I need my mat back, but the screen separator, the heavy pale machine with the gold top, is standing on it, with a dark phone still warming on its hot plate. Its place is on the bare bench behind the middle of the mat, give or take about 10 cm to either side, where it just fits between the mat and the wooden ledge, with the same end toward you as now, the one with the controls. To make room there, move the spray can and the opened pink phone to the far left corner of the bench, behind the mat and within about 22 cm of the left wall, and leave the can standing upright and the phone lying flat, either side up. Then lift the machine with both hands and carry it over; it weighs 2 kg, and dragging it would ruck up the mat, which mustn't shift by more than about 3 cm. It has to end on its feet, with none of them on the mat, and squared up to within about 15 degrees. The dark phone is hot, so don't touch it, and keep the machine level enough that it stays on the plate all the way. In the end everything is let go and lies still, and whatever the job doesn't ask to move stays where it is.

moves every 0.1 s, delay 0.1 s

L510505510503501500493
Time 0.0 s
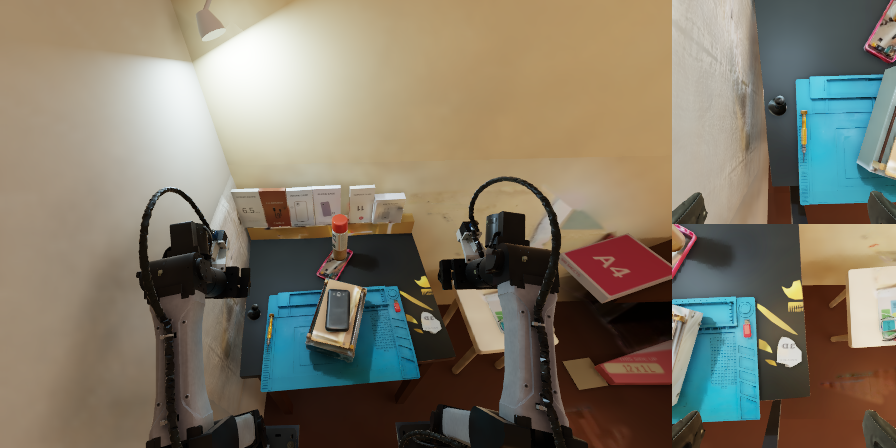C546 R575646343498587549600501502093 L435645338498589546600500505093

L520510521506502499493
L527514528509503499495
L528511533512502499500
L526506536515501499500
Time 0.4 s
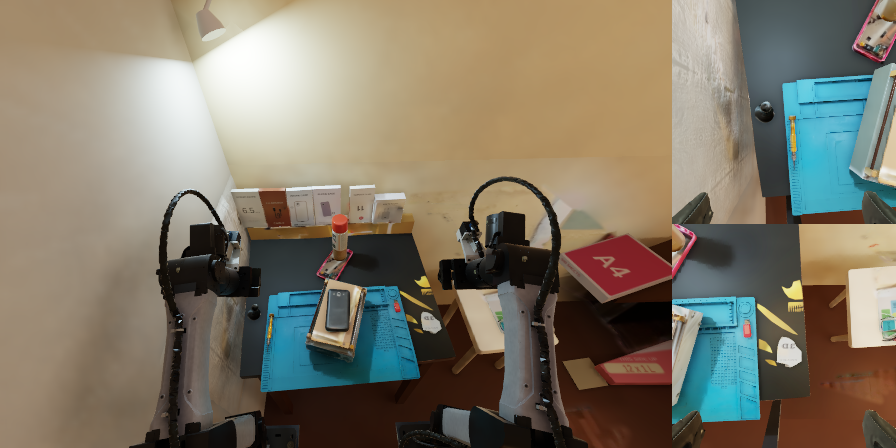C546 R575646343498587549600501502093 L442651343501588547600499499087

L526503538516500499500
L526503539517500499500
L526504539517500498500
L526504540517500498500
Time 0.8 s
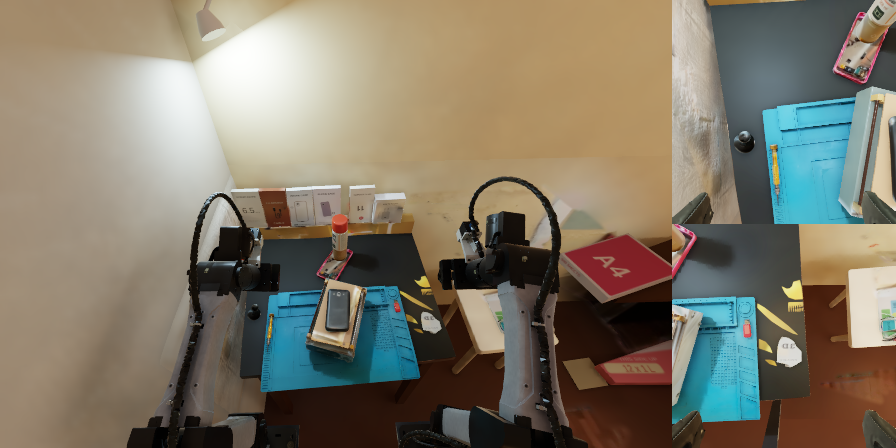C546 R575646343498587549600501502093 L451656352504583555600499495086

L526504541517500498500
L528504542516500498500
L528507542515500498500
L528507542515500498500
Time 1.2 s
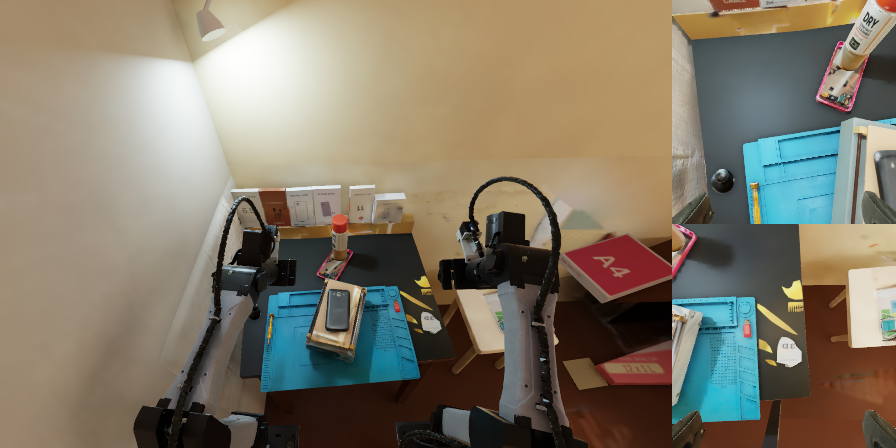C546 R575646343498587549600501502093 L461661361507576565600498491086

L528507542516501498500
L528505541516501498500
L528505541516501497500
L529504541516501497500
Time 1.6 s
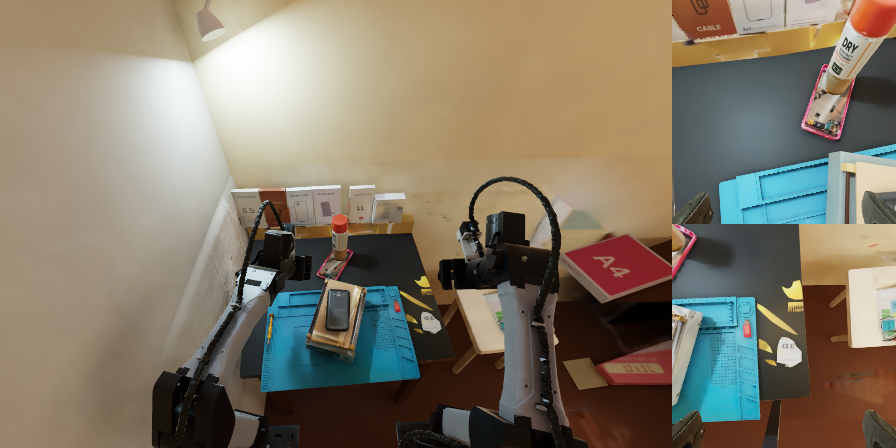C546 R575646343498587549600501502093 L470666372510569571599498487086

L529505540516501497500
L530505540516502497500
L531505540516502497500
L530504539516502497500
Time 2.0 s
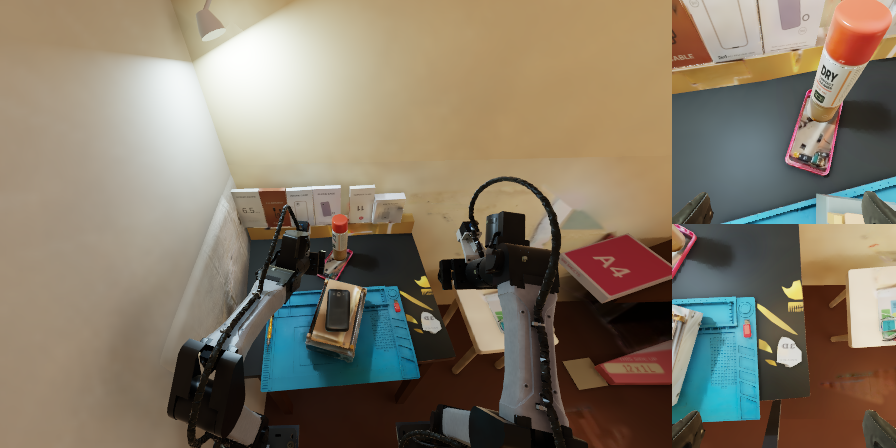C546 R575646343498587549600501502093 L479672382514561578599499484086

L531503538516502497500
L531502538516502497500
L529500536516502497500
L522494529514501497500
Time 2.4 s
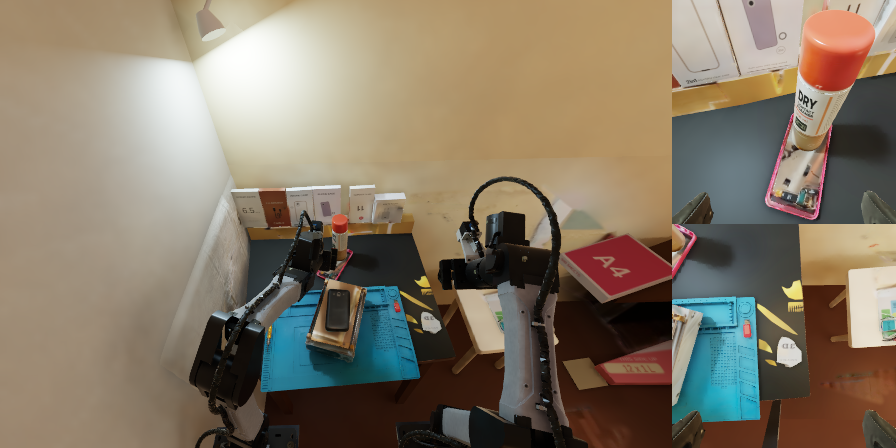C546 R575646343498587549600501502093 L488679392517554582598499480086

L519486528515501497500
L517481527515501497500
L518482526514501498500
L516488521511501498500
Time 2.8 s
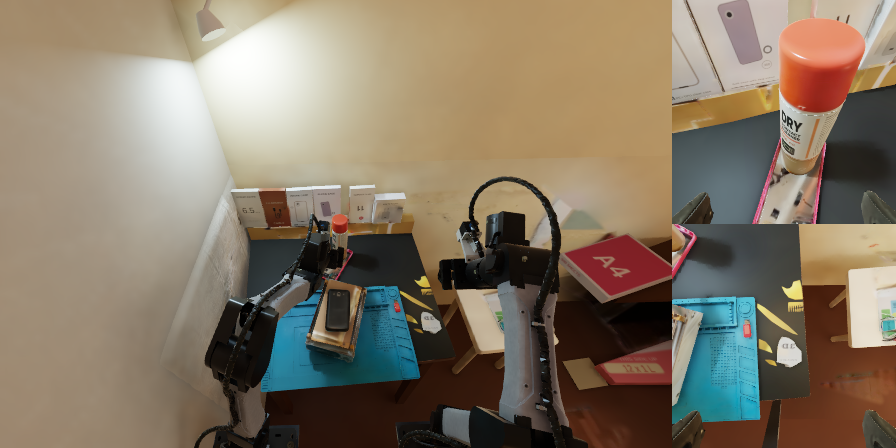C546 R575646343498587549600501502093 L493681398520547586598499478086

L514489518510501499500
L512489516509501499500
L510488515508501499500
L510488514508500499500
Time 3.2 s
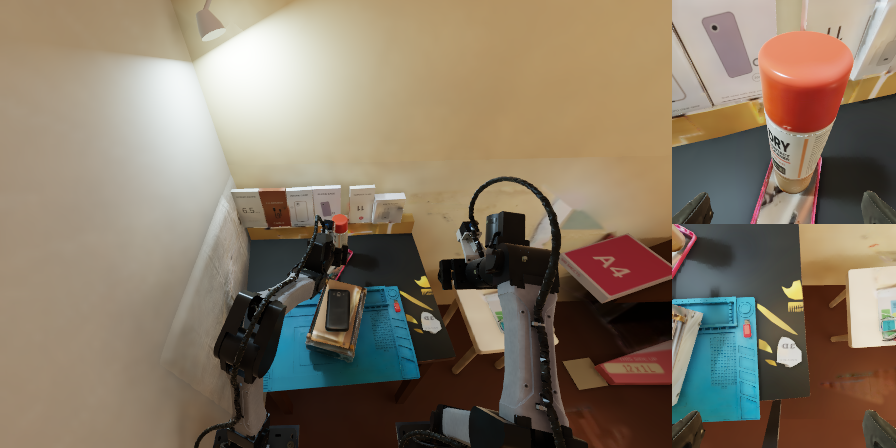C546 R575646343498587549600501502093 L496682401521544588597500477086

L510489514508500499500
L511491513507501499500
L509491511506501499500
L506490509506500499500
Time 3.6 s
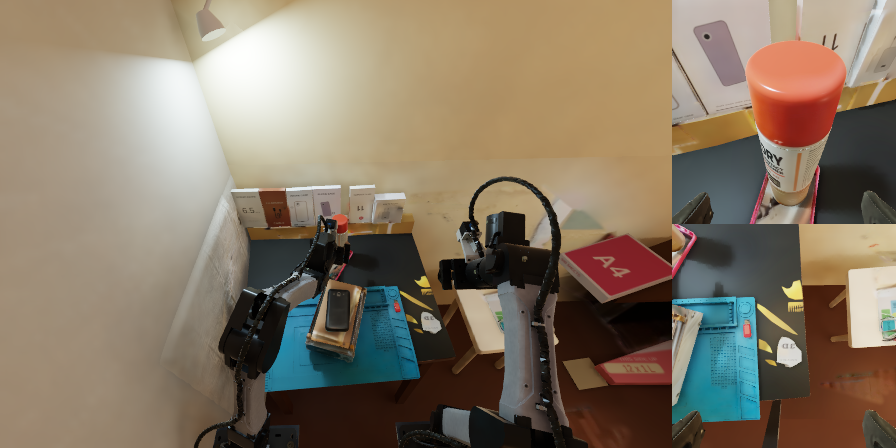C546 R575646343498587549600501502093 L498682404521541589597500476086

L505488508505500499500
L505489507505500499500
L505490507505500499500
L504491506504500499500
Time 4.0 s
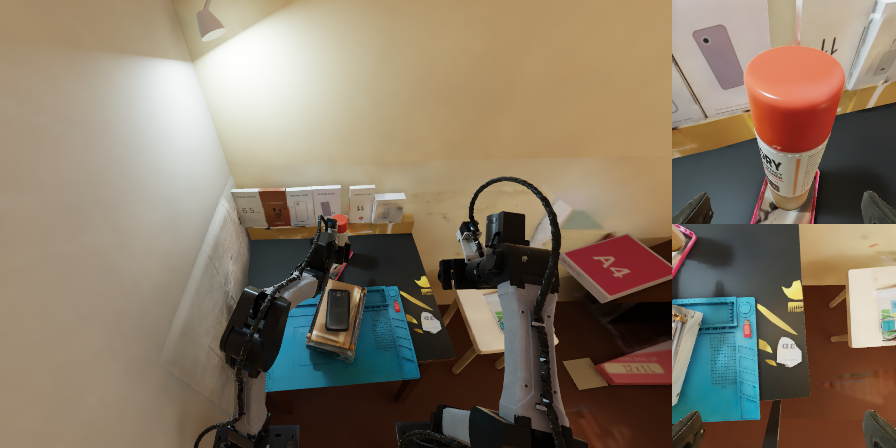C546 R575646343498587549600501502093 L499682404522540589597500476086

L504492505504500500500
L502494503
L501497502
hold
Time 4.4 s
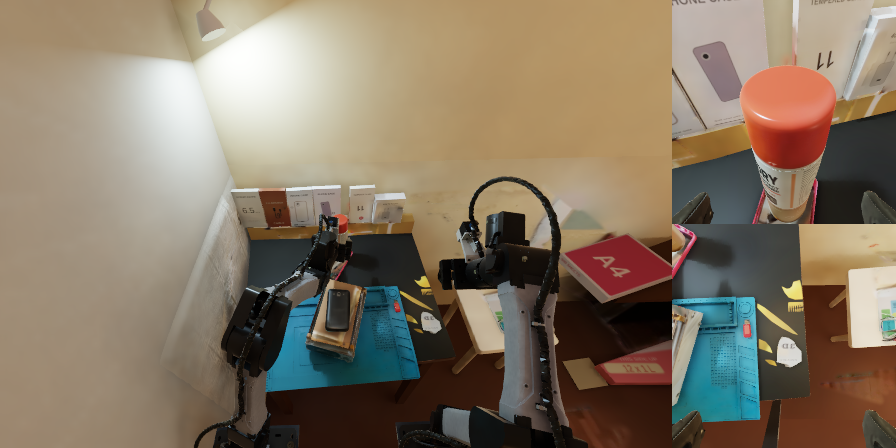C546 R575646343498587549600501502093 L500680406522536591597501476086

hold
hold
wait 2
L503503509
L505506518
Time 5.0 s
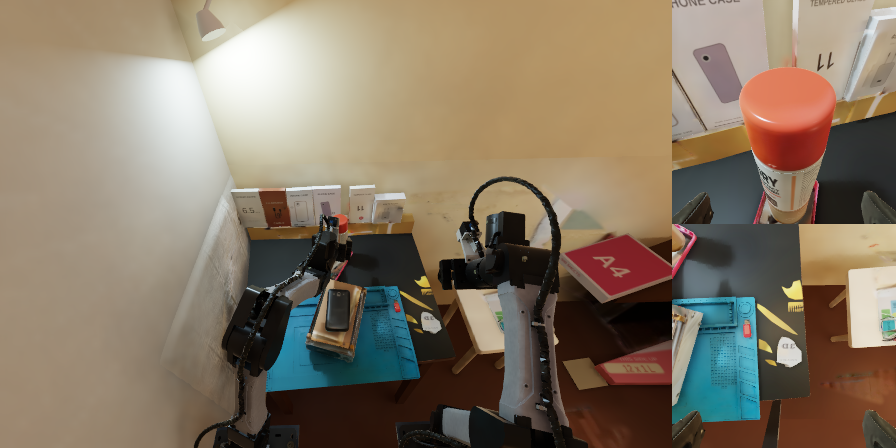C546 R575646343498587549600501502093 L500680406522536591597501476086

L504507516
L504511515
L504510513
L504508515
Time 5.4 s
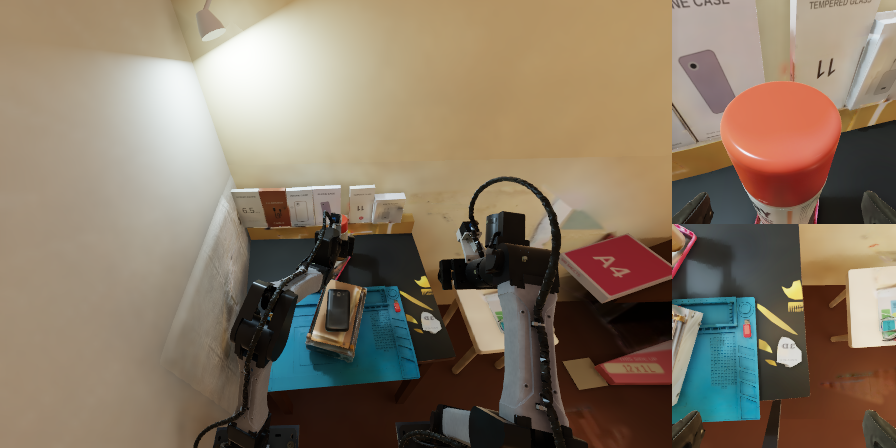C546 R575646343498587549600501502093 L502681412522535591597501476086

L502509510
L500511507497501500500
L500511506496501501500
L499511507496500501500
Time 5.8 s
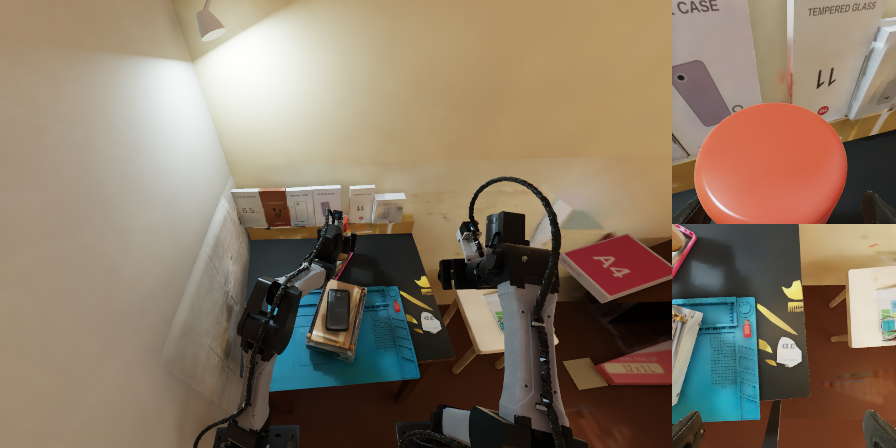C546 R575646343498587549600501502093 L504681416522533592597501476086

L498510506496500501500
L497511505497500501483
L497512505496500501483
L497512505496500501491
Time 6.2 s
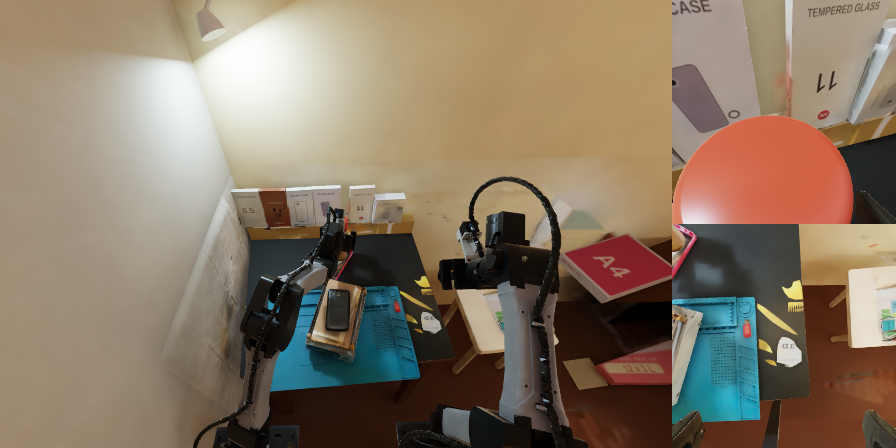C546 R575646343498587549600501502093 L505682418522533592597501476075

L497510503497500501500
L496509501497500501500
L495508500497500500500
L496508500497501500500
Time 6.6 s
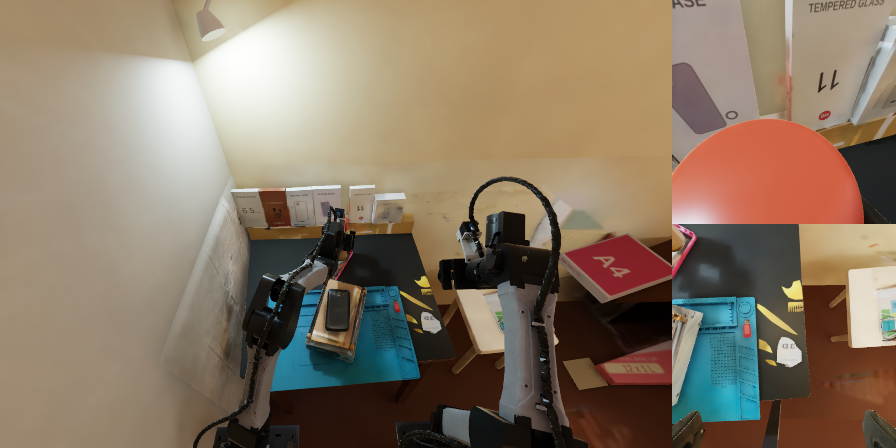C546 R575646343498587549600501502093 L505683419522534592597501476070

L496508500497501500500
L496508500497500500500
L497508499497500501500
L499507498
L500504498
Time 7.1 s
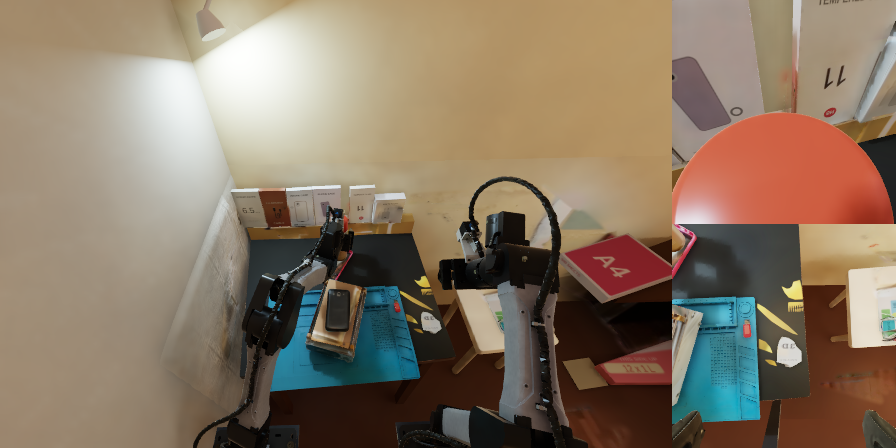C546 R575646343498587549600501502093 L504684419521535591597501477070

L500502499
hold
hold
hold
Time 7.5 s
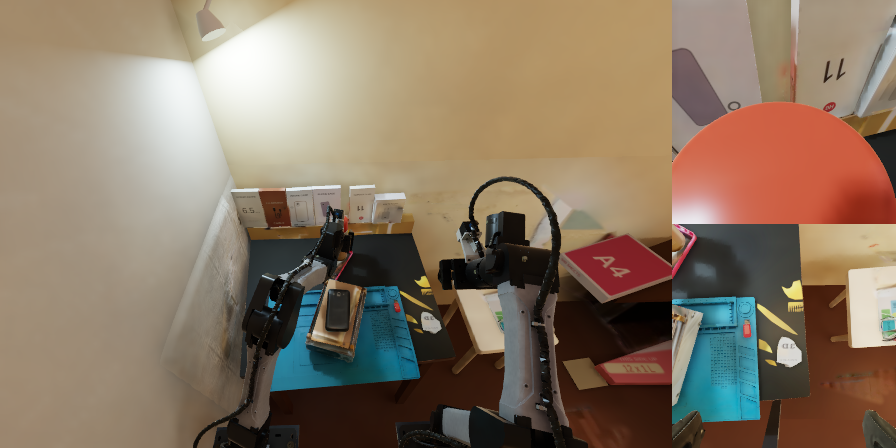C546 R575646343498587549600501502093 L504685419522536591597501476070

hold
L500499500500500499460
L500499500500500499460
L500499500500500500460
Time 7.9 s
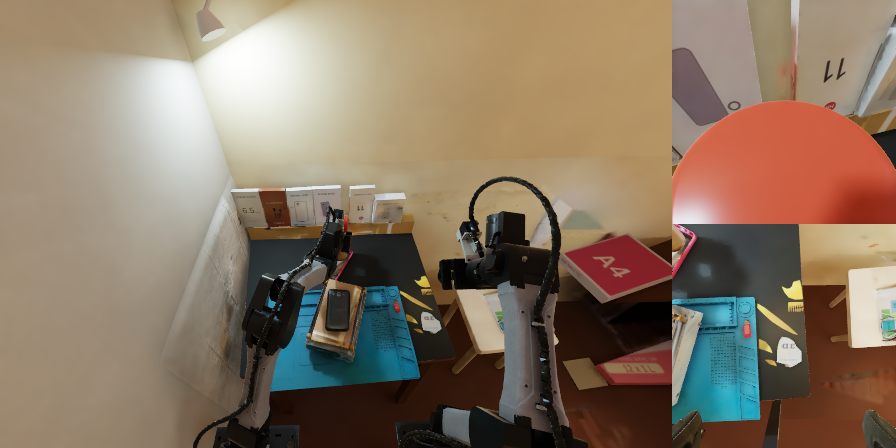C546 R575646343498587549600501502093 L504685419522537591597501476056

L500500500500500500460
L500499500500500500460
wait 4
L500485500
L500470500500498500490
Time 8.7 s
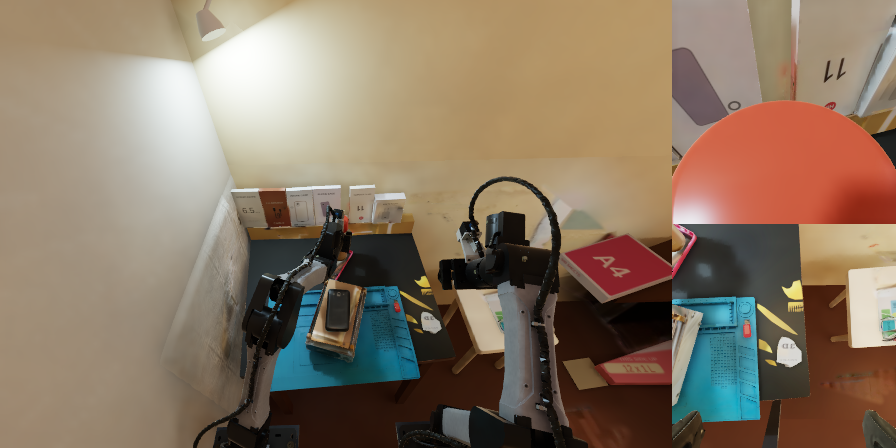C546 R575646343498587549600501502093 L504685419522537590597501476056

L491458501501495500490
L482448502502493499490
L468449503505490498490
L455449505507487498490
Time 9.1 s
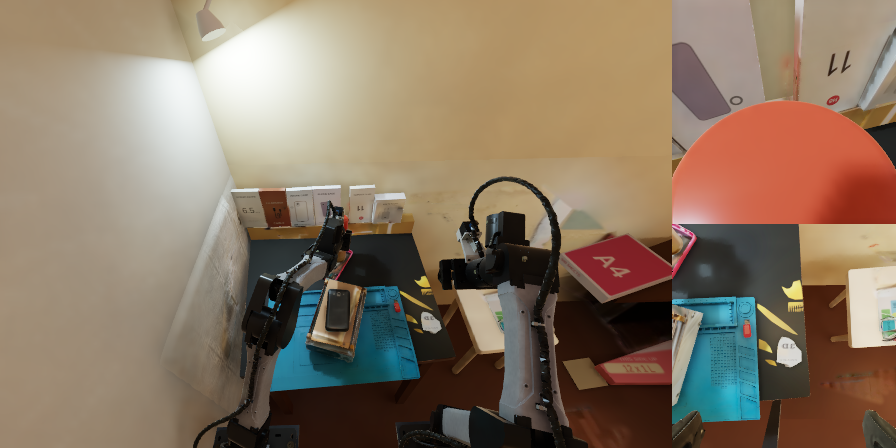C546 R575646343498587549600501502093 L503685419520543588597502477056

L448450508510486497490
L446453508511486497490
L448457506511486497490
L452459505511487498490
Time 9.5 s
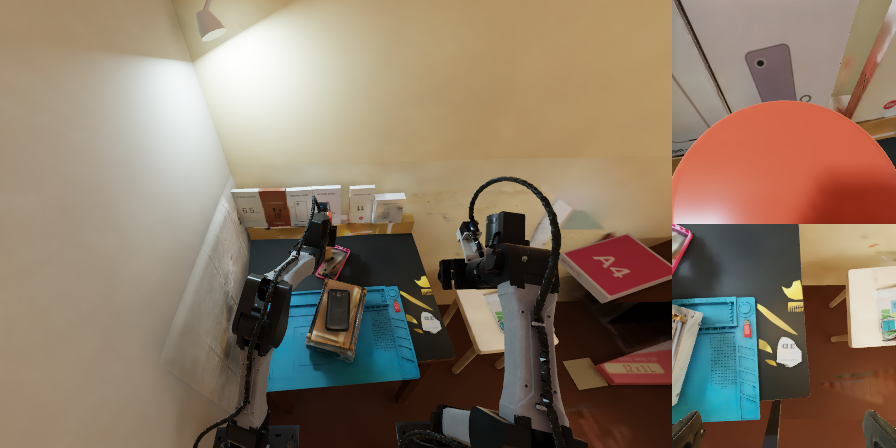C546 R575646343498587549600501502093 L487683421508546588599502489056

L454458505512488498490
L454455505512488498490
L453453506513487497490
L452452506514487498490
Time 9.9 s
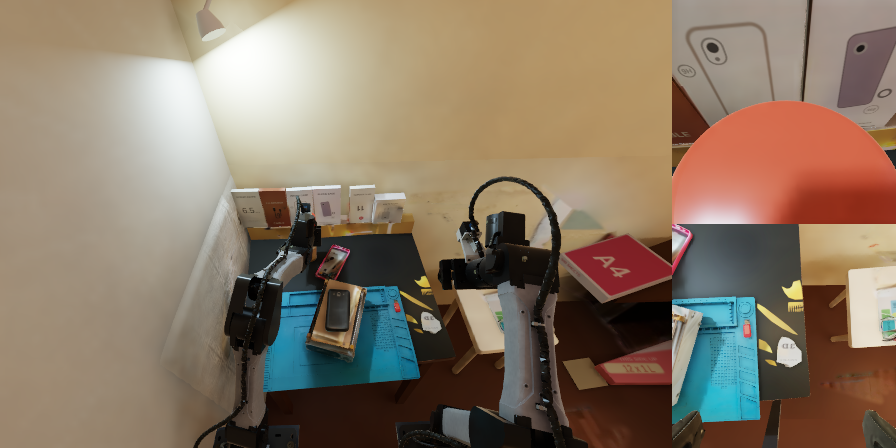C546 R575646343498587549600501502093 L473685422498547588600503500056

L452453506514487498490
L452454505513487498490
L452454506514487499490
L452454507514487499490
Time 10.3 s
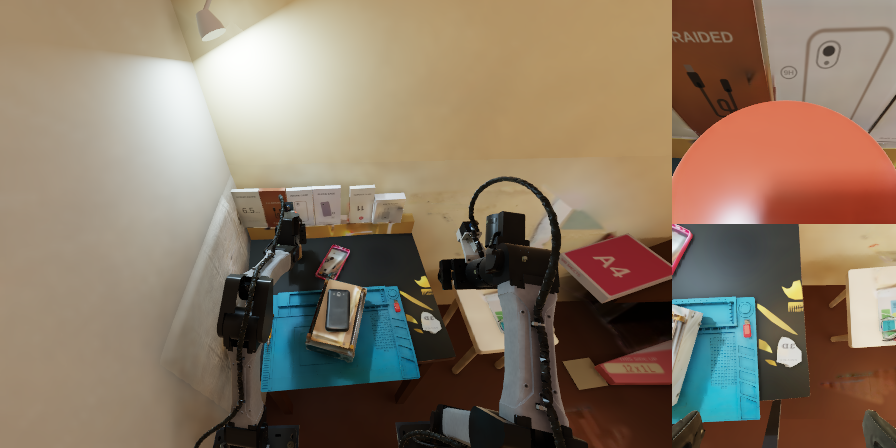C546 R575646343498587549600501502093 L458685423488547587599503512056

L452455507514488500490
L452456508514488500490
L452456510514487500490
L453457511514487500490
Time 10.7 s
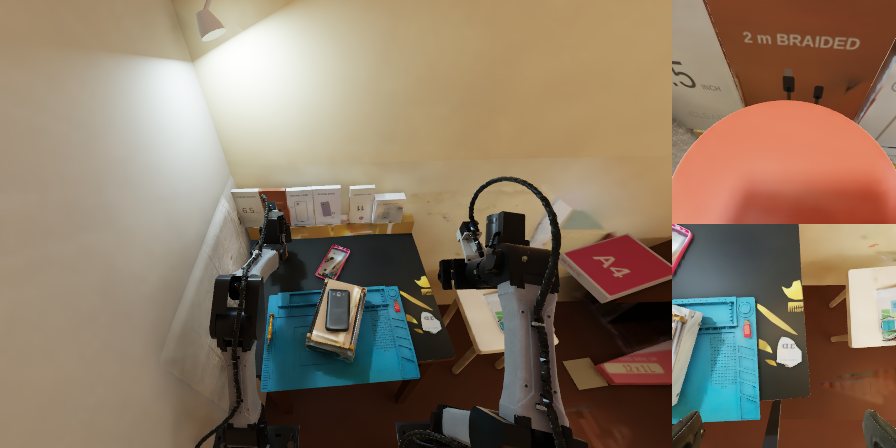C546 R575646343498587549600501502093 L442685423478547585597504523056

L459462513513489501490
L465474512512490501490
L477488509510493501490
L488495508509495501490
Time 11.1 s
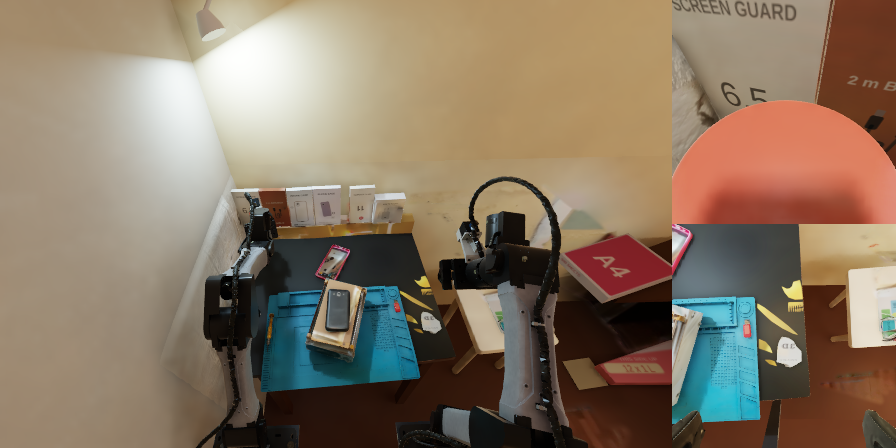C546 R575646343498587549600501502093 L430682424470544584595503532056

L495492508511497501490
L498489507512497501490
L498488506512497501490
L498490506510498501490
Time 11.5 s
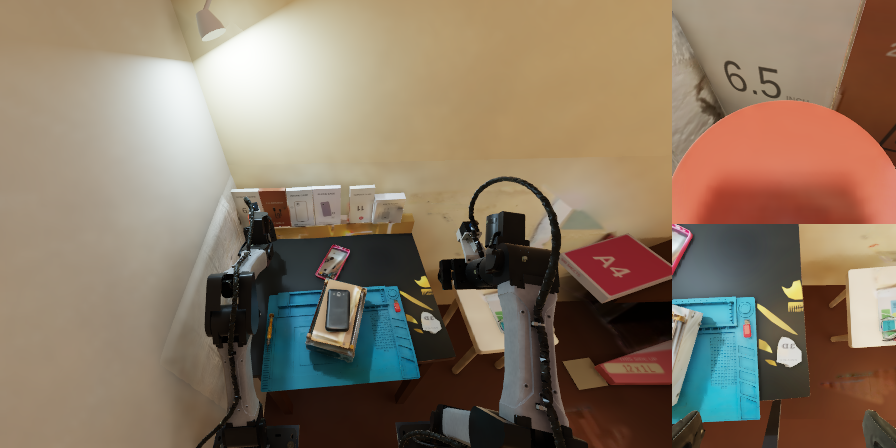C546 R575646343498587549600501502093 L428687425469545584594503533056

L498493505509498501490
L499494504508498501490
L499496503507498501490
L499498502506498501490
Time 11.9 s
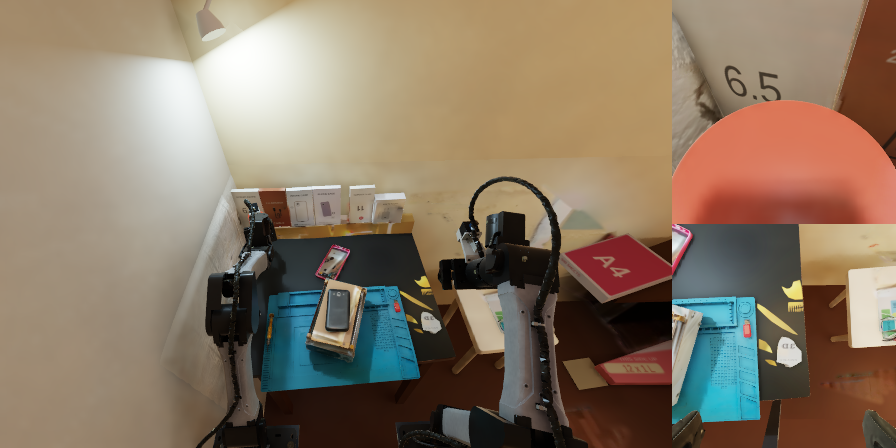C546 R575646343498587549600501502093 L428687426468541585594502534056

L499500501505498500490
L499501501505498500490
L499501501504498500490
L499501501504498501490
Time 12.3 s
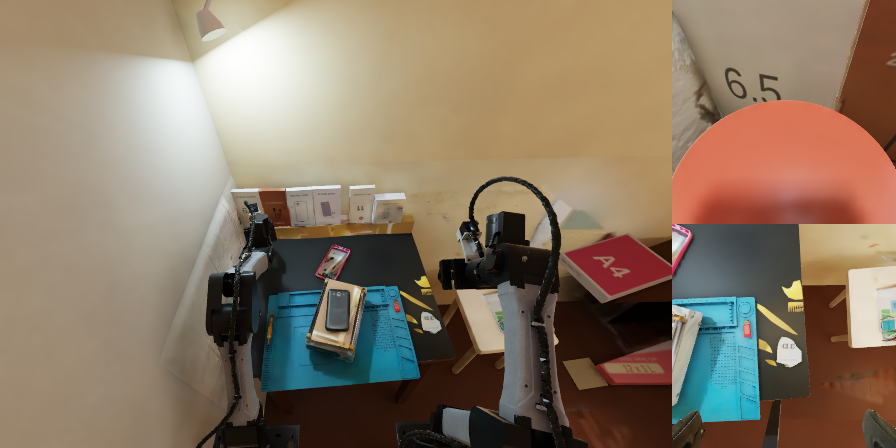C546 R575646343498587549600501502093 L428687426468539586594501534056

L499501500503498501490
L499501500503498501490
L499501499503498501490
L499501499503498501490
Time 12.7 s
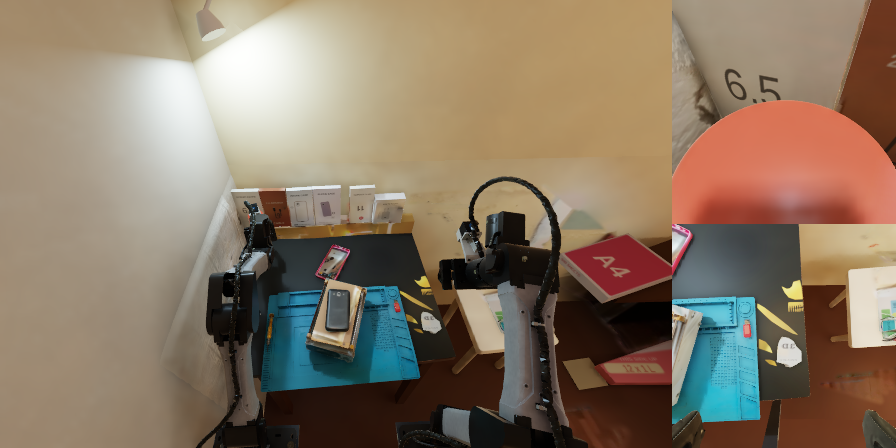C546 R575646343498587549600501502093 L428687426468539586594501534056

hold
hold
hold
hold
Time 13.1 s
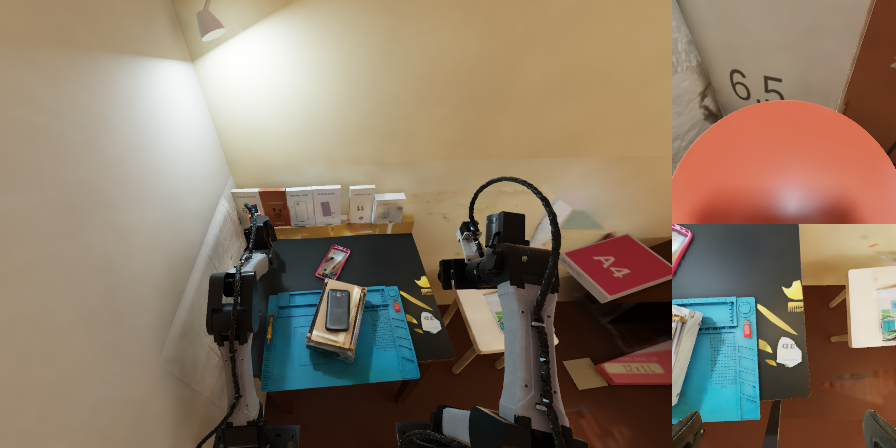C546 R575646343498587549600501502093 L427687426467537587593501536056

hold
hold
hold
L500501501500500500537
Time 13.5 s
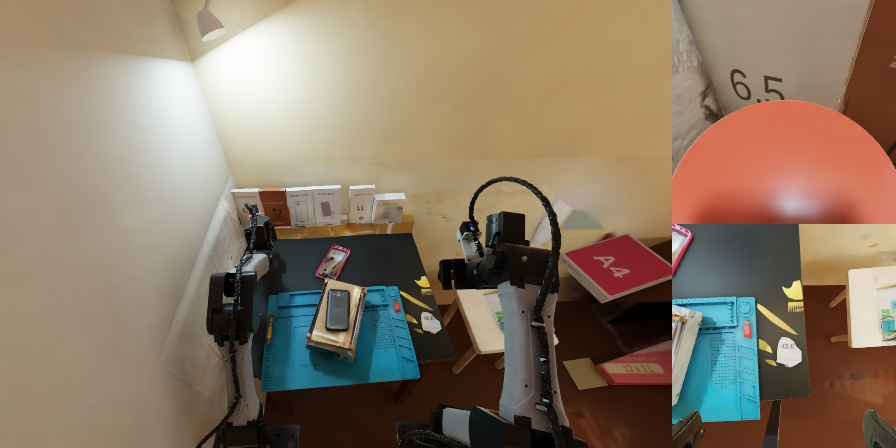C546 R575646343498587549600501502093 L428687426466536587593501536056

L500501501500500499537
L501501500499501499532
hold
hold
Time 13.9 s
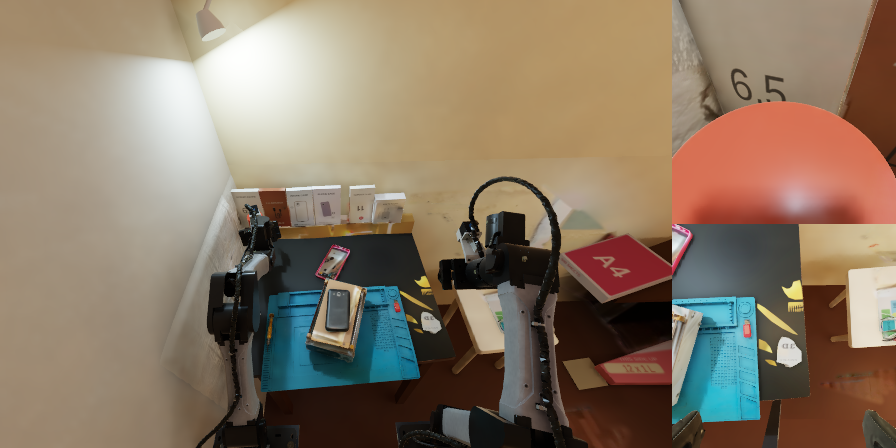C546 R575646343498587549600501502093 L427687426465535587593501537092

hold
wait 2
L501498500
L500496500
L499495501
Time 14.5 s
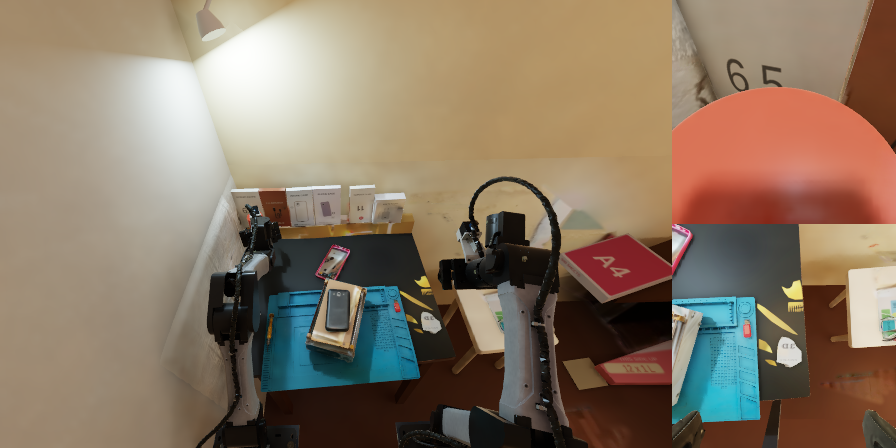C546 R575646343498587549600501502093 L428689426466538586593501536092

L499493501
L498493501
L499493501
L499493501
L499493501
L499493501
L500494501
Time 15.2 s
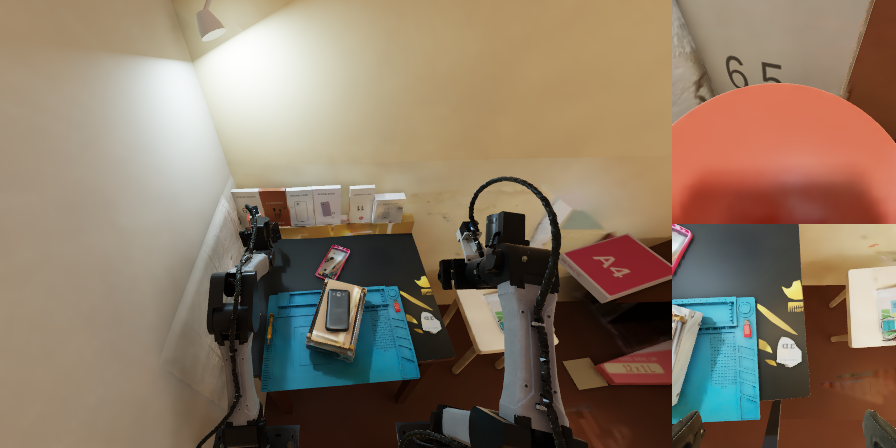C546 R575646343498587549600501502093 L428689426467538586593501536092

L500495501
L500495500
L500496500
L500496500
L500496500
L500497500
L500498500
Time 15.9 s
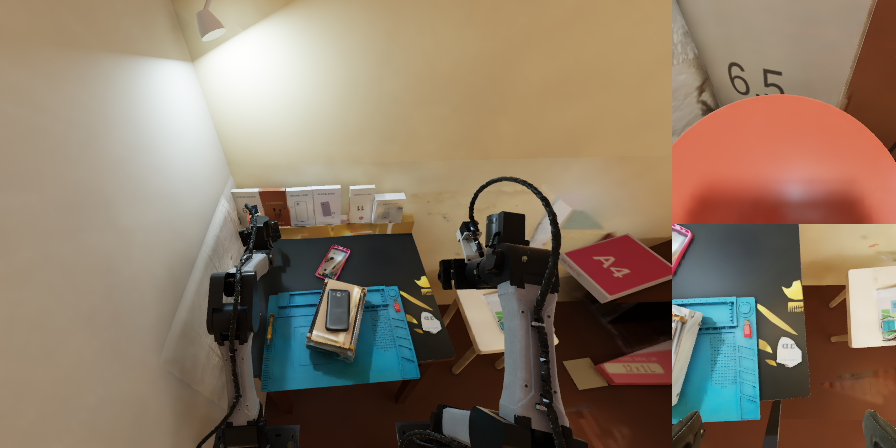C546 R575646343498587549600501502093 L427688426467537586593501536092

hold
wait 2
L504492490
L508484480
L512479470
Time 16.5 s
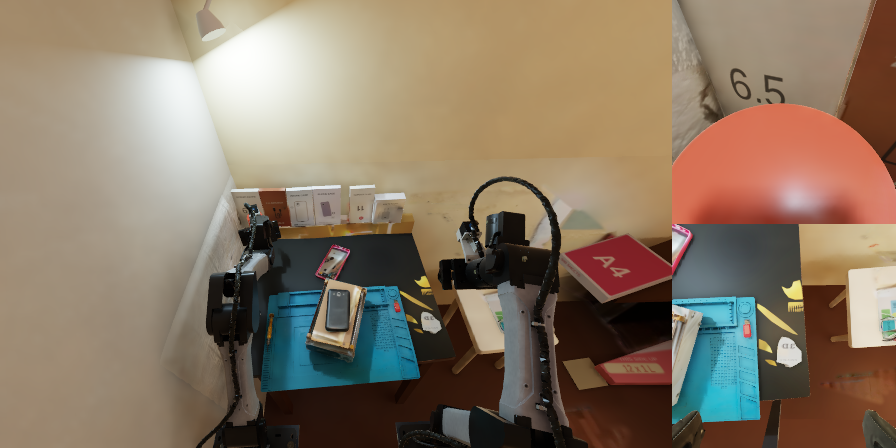C546 R575646343498587549600501502093 L428686425467537587593501536092

L514480466
L517488466
L520497466494501501500
L528516474489505501500
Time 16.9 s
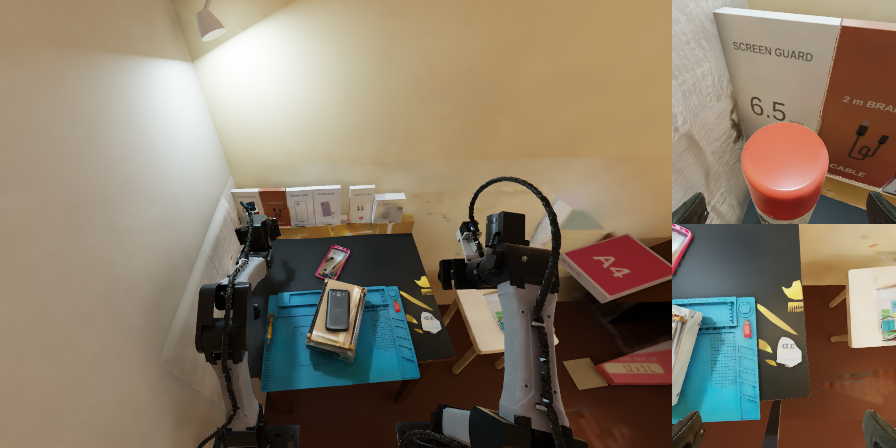C546 R575646343498587549600501502093 L431673416467532589594499535092

L535530482485509501500
L536540488483510502500
L539548490481513502500
L542549490480515502500
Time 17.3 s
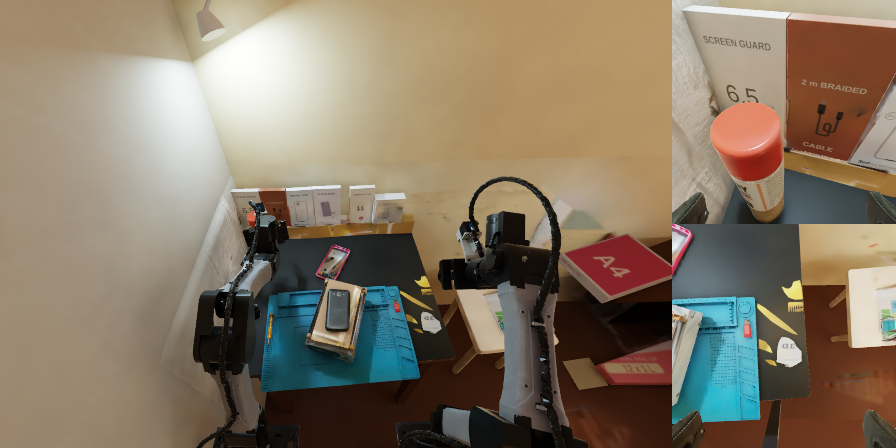C546 R575646343498587549600501502093 L441672412474537589596500528092

L539548492481515502500
L542548493481515503500
L543548495481516503500
L541548496481515503500
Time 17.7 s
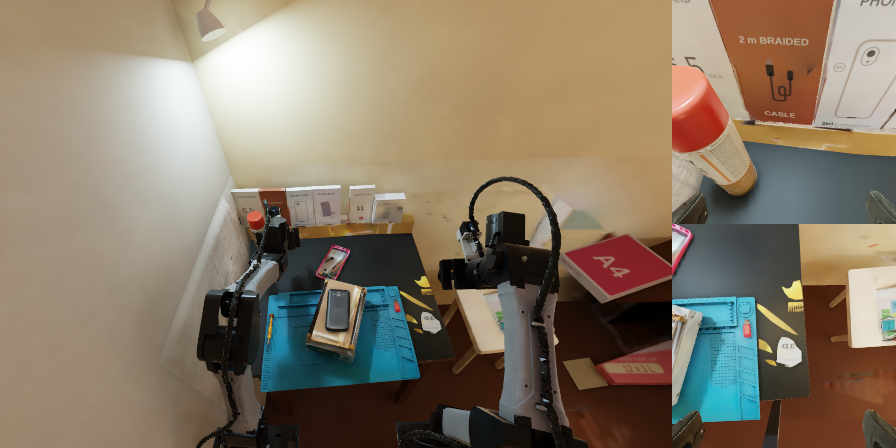C546 R575646343498587549600501502093 L452678411485547587599503515092

L542552495480516503500
L543554493480516503500
L540553493480516503500
L542553492480516503500
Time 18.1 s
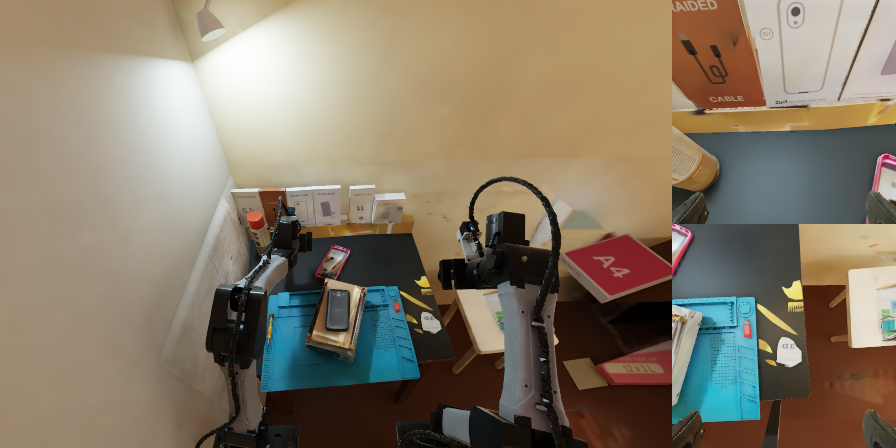C546 R575646343498587549600501502093 L464684412497556583600505500092

L542553491480517504500
L540551490481516504500
L541553488480517504500
L540553488480516504500
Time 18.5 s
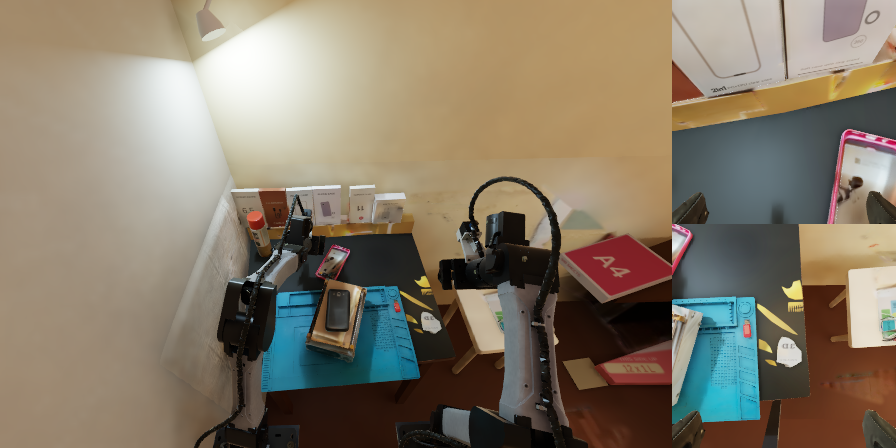C546 R575646343498587549600501502093 L476691412508565575599505485092

L537552488480515503500
L527546487483512503500
L523545485484510503500
L519542486485509504500
